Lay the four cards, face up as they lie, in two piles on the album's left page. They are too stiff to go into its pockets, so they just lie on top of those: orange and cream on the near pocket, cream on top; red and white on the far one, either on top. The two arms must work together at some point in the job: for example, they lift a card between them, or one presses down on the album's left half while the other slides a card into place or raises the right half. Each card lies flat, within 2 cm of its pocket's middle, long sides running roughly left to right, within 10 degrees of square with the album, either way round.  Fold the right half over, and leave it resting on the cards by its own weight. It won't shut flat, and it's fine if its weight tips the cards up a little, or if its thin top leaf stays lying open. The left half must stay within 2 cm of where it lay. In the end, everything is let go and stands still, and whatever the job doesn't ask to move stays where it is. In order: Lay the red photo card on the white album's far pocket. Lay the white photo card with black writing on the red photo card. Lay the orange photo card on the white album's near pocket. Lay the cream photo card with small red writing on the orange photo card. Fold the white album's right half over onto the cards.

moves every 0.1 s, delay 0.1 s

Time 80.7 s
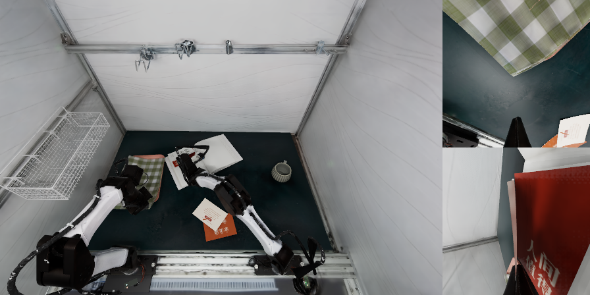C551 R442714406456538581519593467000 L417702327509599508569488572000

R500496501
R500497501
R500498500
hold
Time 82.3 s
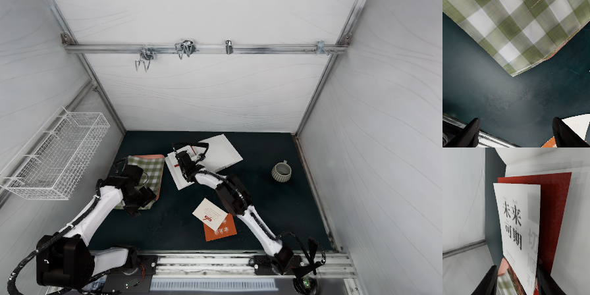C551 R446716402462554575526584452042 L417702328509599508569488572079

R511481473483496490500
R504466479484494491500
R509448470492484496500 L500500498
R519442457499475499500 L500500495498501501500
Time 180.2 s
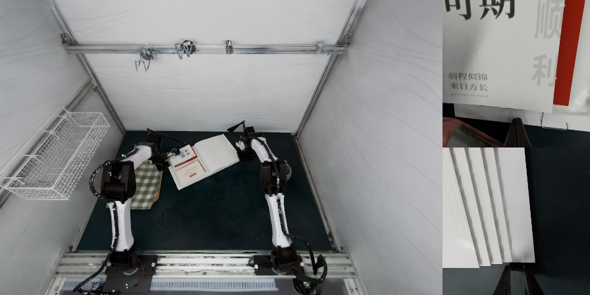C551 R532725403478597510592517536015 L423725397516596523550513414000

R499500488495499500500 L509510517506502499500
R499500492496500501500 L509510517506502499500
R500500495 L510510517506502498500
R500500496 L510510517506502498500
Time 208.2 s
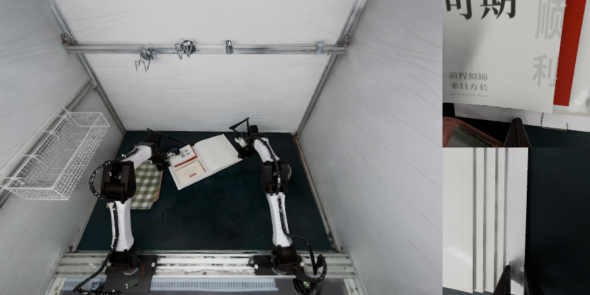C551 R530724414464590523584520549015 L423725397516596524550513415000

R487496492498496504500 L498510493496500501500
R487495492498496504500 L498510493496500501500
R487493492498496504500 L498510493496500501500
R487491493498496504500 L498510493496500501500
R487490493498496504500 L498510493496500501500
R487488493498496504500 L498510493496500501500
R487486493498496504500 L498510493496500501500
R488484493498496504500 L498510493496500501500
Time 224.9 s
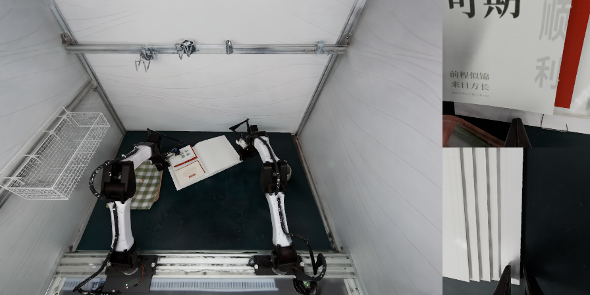C551 R532724409468594514586522546014 L422725397515596523551513415000

R487499484494500502500 L505508497
R488498482493500501500 L505508497
R490498479492501501500 L505508497
R491497481493500501500 L505508497
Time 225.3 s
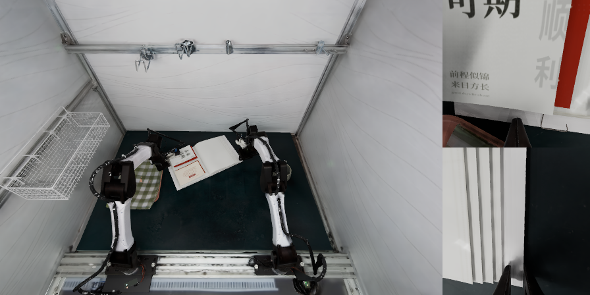C551 R531724409468593515586523545014 L422725397515596523551513415000

R491497481493500501500 L505508497
R491497481493499501500 L505508497
R491497481493499501500 L505508497
R491497481493499501500 L505508497
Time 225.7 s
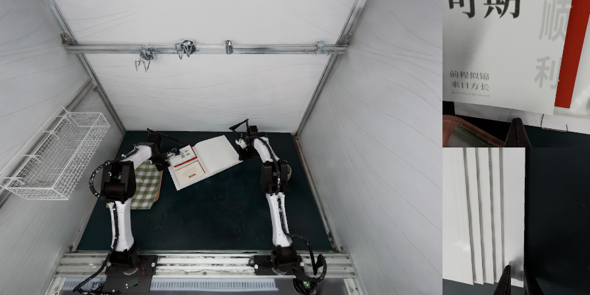C551 R531724409468593516587522545014 L422725397515596523551513415000

R491497481492499500500 L505508497
R491497482492498500500 L505508497
R492497482493498500500 L505508497
R492497483493498501500 L505508497
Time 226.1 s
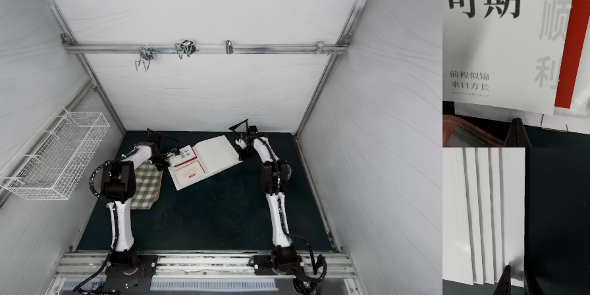C551 R531724408469594514587522544015 L422725397514596523551513415000

R492497487495498502500 L505508497
R492497488495499502500 L505508497
R493497488495499502500 L506508497
R493497489495499502500 L506508497
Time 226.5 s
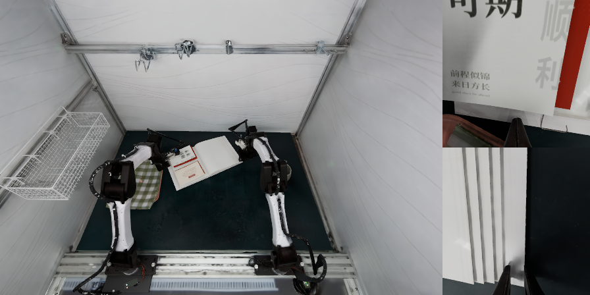C551 R531724407470594512587522543015 L422725397514596523551513415000

R493498493497499503500 L506508497
R494497498499499503500 L506508498
R494497504502499503500 L507509498498501498500
R494497505502499503500 L507508498498501498500
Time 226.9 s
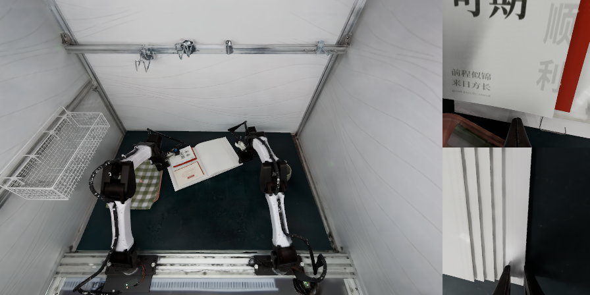C551 R531725403470595507587524542015 L422725397513596523551514415000

R494497506503499503500 L507508498498501498500
R494497507503499503500 L507508498498501498500
R495497510505499503500 L507509498498501498500
R495497510505499503500 L507509498498501498500
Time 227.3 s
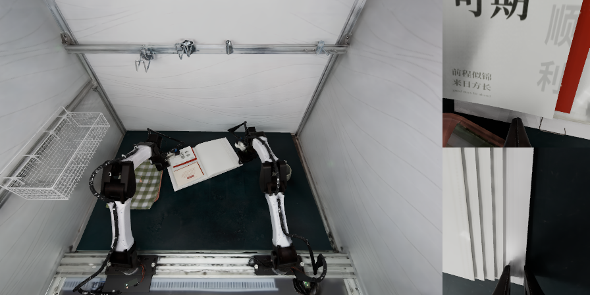C551 R531724402470595505587525542015 L422725396513596523551514415000

R495497510505500503500 L507508498498501498500
R495498509504500503500 L507509498498501498500
R496498508504500503500 L507508498498501498500
R503499500500499501500 L503506498499501499500
R511499493495499499500 L499504498499500501500
R514495497496500498500 L496498493497500501500
R517490501498500497500 L492492488496501500500
R514483497501499493500 L491475488496500500500
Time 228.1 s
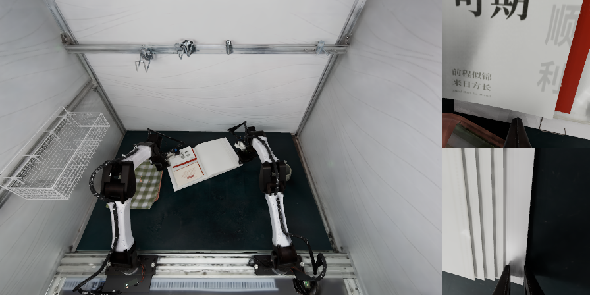C551 R531724402470595503587526542015 L422725396513596523551514415000

R511478493503497488500 L491459486496500500500
R512481494503498489500 L493449489497500500500
R519481499505499488500 L494440500503500499500
R534482508506503487500 L506433493507502496500
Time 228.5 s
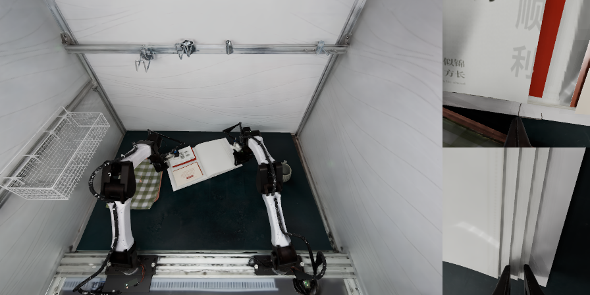C551 R522721398467595498583529548015 L421722390513598512551504414000

R542488510506505486500 L518430479509505493500
R545490512506505486500 L530438463509507490500
R546491514507505486500 L538451457509508488500
R543491513507505486500 L539478453506509489500
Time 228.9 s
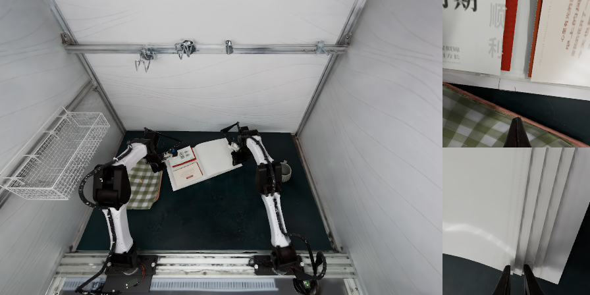C551 R523720397467595499583529547015 L425711378517598510548501412000

R536494511506504486500 L535499453503508490500
R525499507504502488500 L523497476505505492500
R515505504502500489500 L514485500509502493500
R511507502501500491500 L509472520514500493500
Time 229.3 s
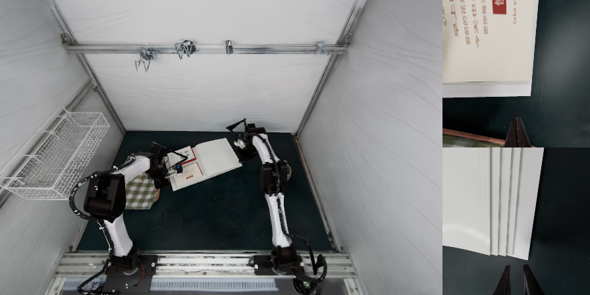C551 R531717399473596503586522545015 L433718360521598499541490409000

R508506502501500493500 L507470522514500494500
R505505501500500495500 L506471519513500494500
R502504501 L506471517512500494500
R499504500 L505473515511500495500
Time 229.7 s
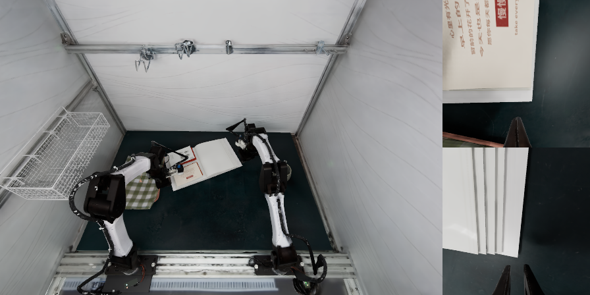C551 R534717400479598505588516545015 L434716363524597505541494409000

R498504500 L503481511508500497500
R497506498 L501490508504500498500
R497506498 L500497505
R498507499 L499499503
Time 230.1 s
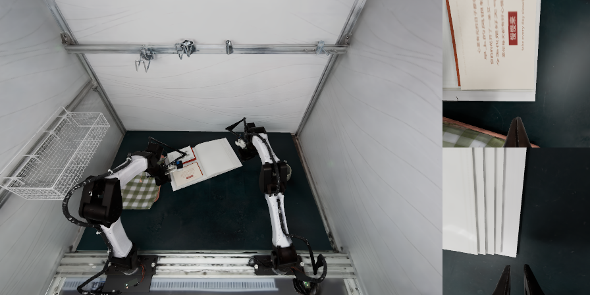C551 R533717401480598506588515546015 L435711365527596511541499409000

R499506499
R500505499
R500502499 L500502499
L500502499
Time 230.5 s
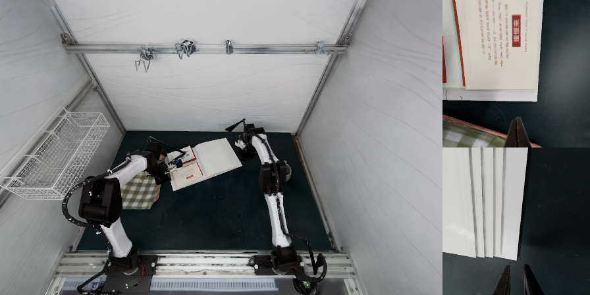C551 R533718400480598504588516545015 L435710366527595512541499409000

L500502499
L500502499
L500502499
L500503499
L499502499
L493504512499500501500
L487506526499500502500
L485507530
L482508530498500503500
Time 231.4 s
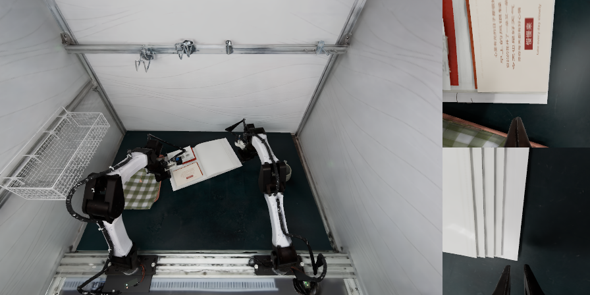C551 R533718400479598504588517545015 L433711374527595513541501409000

L482507529497501503500
L483506526497501503500
L481508526497501503500
L480509525496501504500
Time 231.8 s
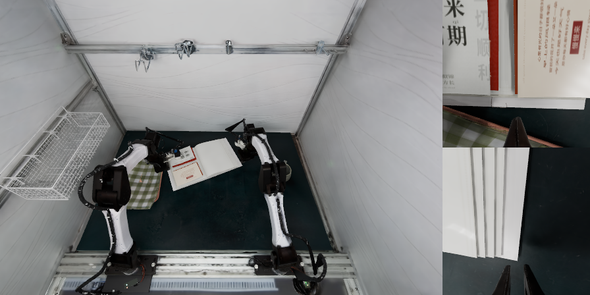C551 R533718400479598504588517545015 L428712386526596513541502409000

L482509523496501504500
L483515519495500504500
L485519510495500503500
L487521507495500503500
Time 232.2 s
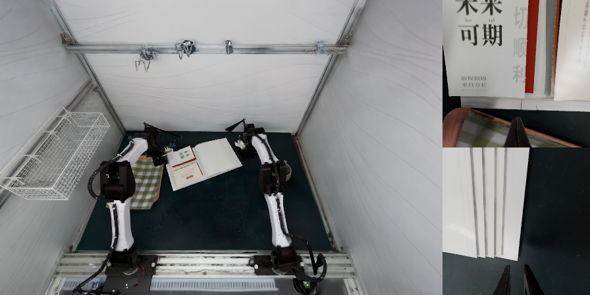C551 R533718400479598504588517545015 L424715396525596513541502409000

L489520505495500503500
L492513503496500503500
L494512500497500502500
L495512495497500502500
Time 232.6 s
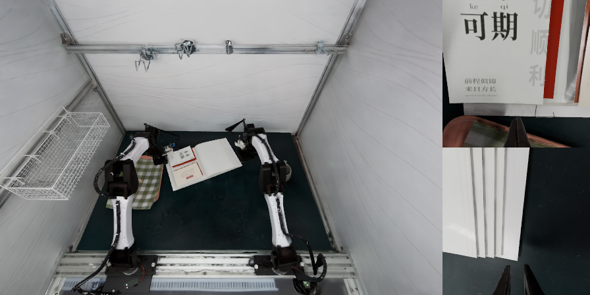C551 R533718400479598504588517545015 L423719398524596511541500409000

L495514495498500502500
L496516495498500502500
L496519495497500502500
L496516496498499502500
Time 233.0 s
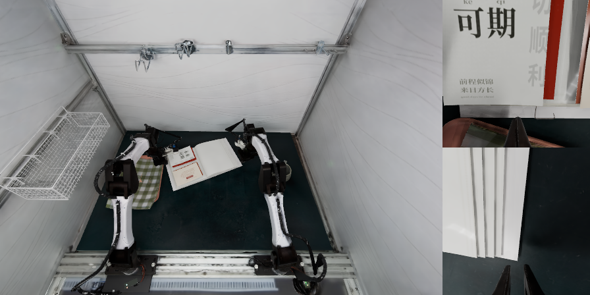C551 R533718400479598504588517545015 L422720398524596510540500408000

L497516497498499502500
L497517496497499502500
L497515496497499502500
L497514496497499502500
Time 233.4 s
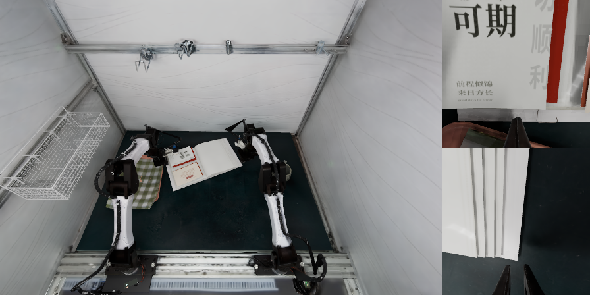C551 R533718400479598504588517545015 L422722398524596510540500408000

L497512496498499502500
L497511496
L497511495498499502500
L497510495498499502500
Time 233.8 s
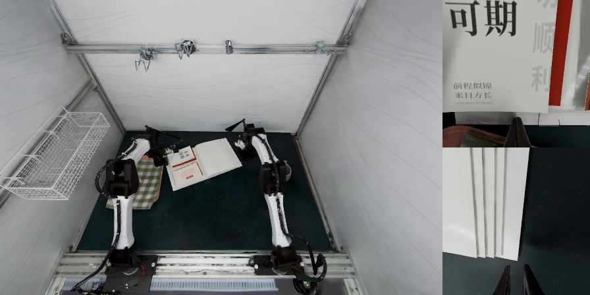C551 R533718400479598504588517545015 L422723398524597510540500408000

L497507496
L498504497
L498503498
L499502498
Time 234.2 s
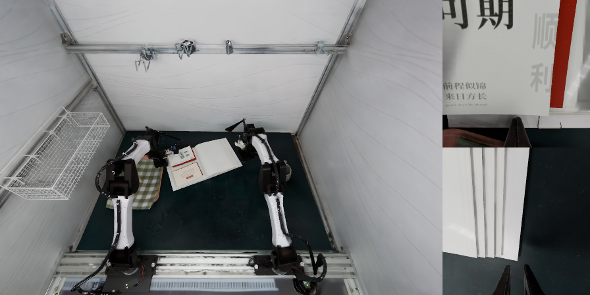C551 R533718400479598504588517545015 L422724397523597510540500408000

L499502498
L499502498
L499502498
L499502498
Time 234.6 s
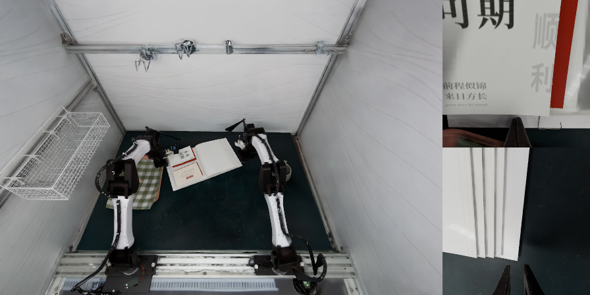C551 R533718400479598504588517545015 L422724397523597510541500409000

L500501498
L500501498
L500501498
L500501498
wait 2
L502501501
L504501502
L507501503
L508500505500501499500
L507500505
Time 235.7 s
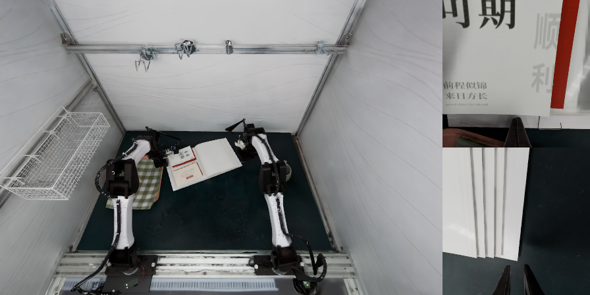C551 R533718400479598504588517545015 L422724397522597510541500409000

L509500506
L511499507502502497500
L513499508502502497500
L516498509503502496500
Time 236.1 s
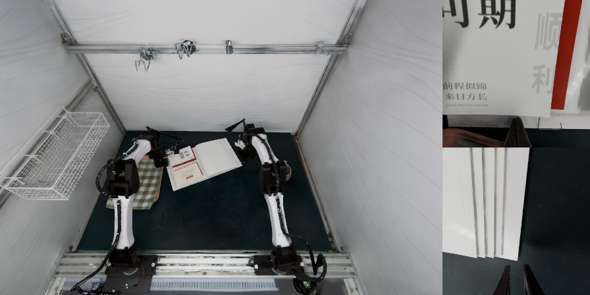C551 R533718400479598504588517545015 L422724397521597510542500409000

L515498508502502496500
L515498508502502495500
L515498508502502495500
L515498508502503495500
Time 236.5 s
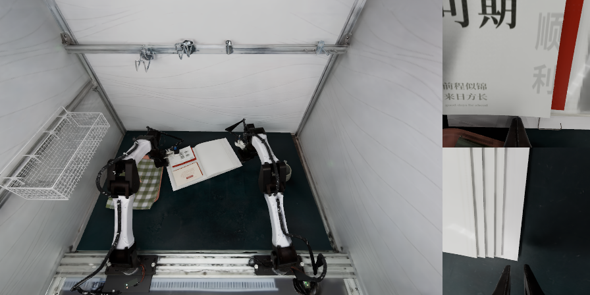C551 R533718400479598504588517545015 L422724397521597509542500409000

L515498508502503495500
L515498508502503495500
L515498508503503495500
L514498507503502495500
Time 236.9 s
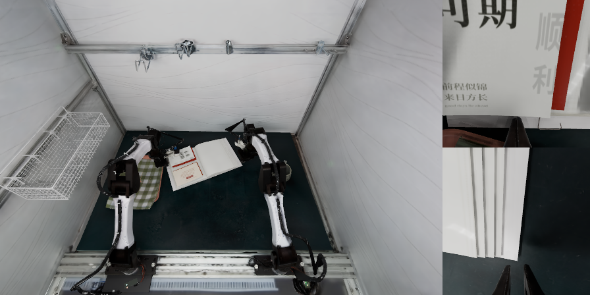C551 R533718400479598504588517545015 L422724398521597508542499409000

L513499507503502496500
L506499504502501498500
L505499504502501498500
L505499504502501498500
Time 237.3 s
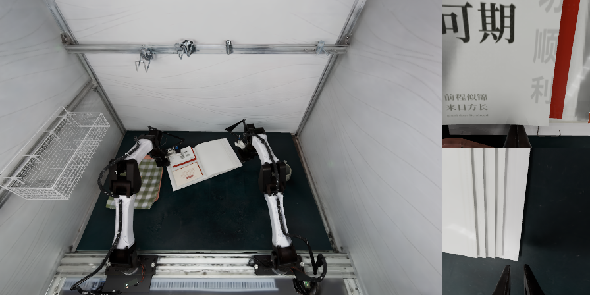C551 R533718400479598504588517545015 L424724398523597509541499409000

L505499503502501498500
L505499503502501498500
L505499503
L504499503
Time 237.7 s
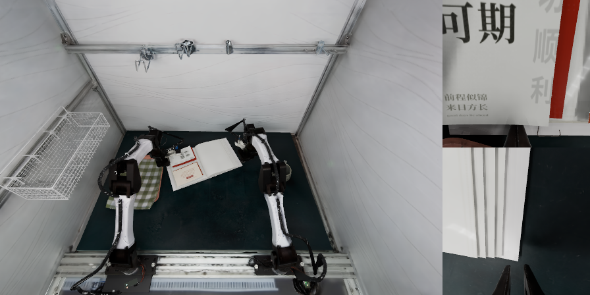C551 R533718400479598504588517545015 L424724398523597509541499409000

L504499503
L504499503
L504499503
L504499502
L503499502
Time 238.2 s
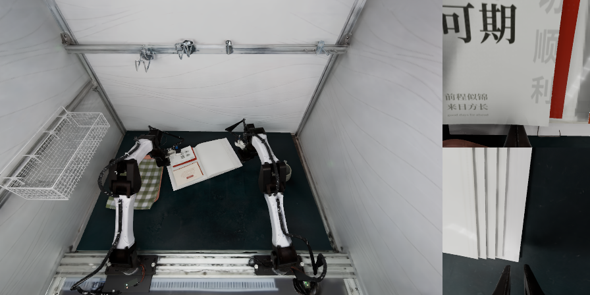C551 R533718400479598504588517545015 L425724399524597510541500409000

L502499501
hold
L500499497
L500499497
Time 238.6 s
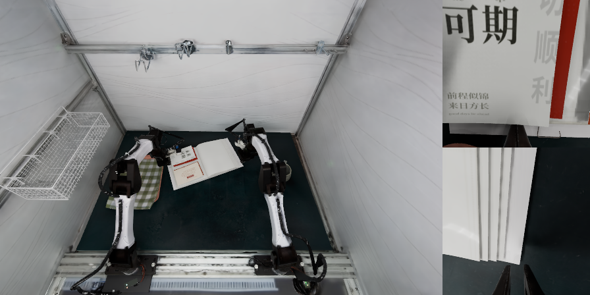C551 R533718400479598504588517545015 L426724400525596511540501408000

L499500497
L499499497
L499500497
L499500497
L498500496
L498500496
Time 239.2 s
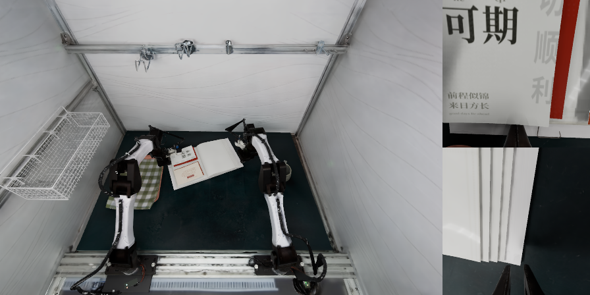C551 R533718400479598504588517545015 L426724400525596512540501408000

R503501497499503500500 L493501494497499502500
R506502495499506500500 L488502492496498504500
R506501494499506500500 L485502490496499504500
R503497499501504500500 L482501489496499503500
R502493505503503500500 L481497487495498503500
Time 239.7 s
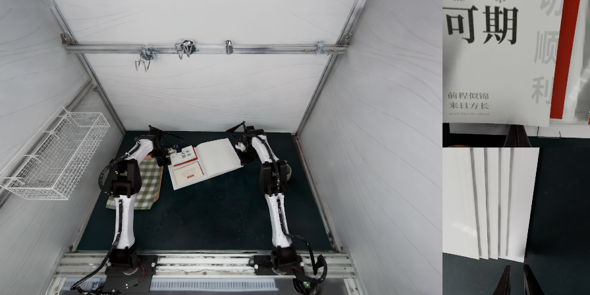C551 R533720397480598501589518542015 L426724400525596512539501408000

R502494505503502500500 L481494484494498503500
R502496503 L481482484494497504500
R502495503 L481470483494497504500
R502496502 L483460482496497504500
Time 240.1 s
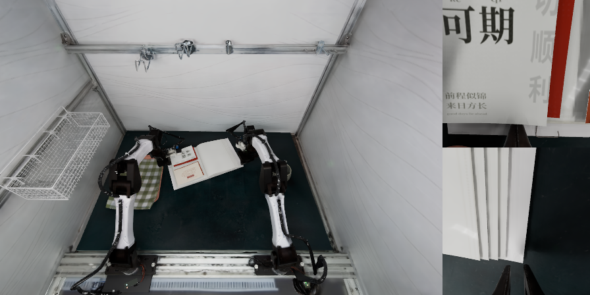C551 R533719398480598503589518541015 L426724398526596509539498408000

R502498501 L486450485501496504500
R503501500 L493445478506496503500
R502502500 L500445467508497502500
R502501499 L506459456508497501500
